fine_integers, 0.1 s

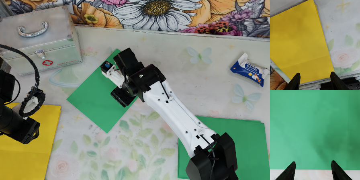R 447 71 63, 21 34 -92, 83 -56 -2, 62. L 272 342 120, -1 0 -100, -33 -94 0, 55. Camera 149 3 772, 40 3 -92, 8 -100 0
44686,7130,6342,-25533,-13528,-5197,6223,27194,34218,12036,-30943,5276,174,5539

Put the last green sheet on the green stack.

44721,6600,3374,-25989,-13645,-4569,8204,27191,34217,12040,-30940,5299,173,5610
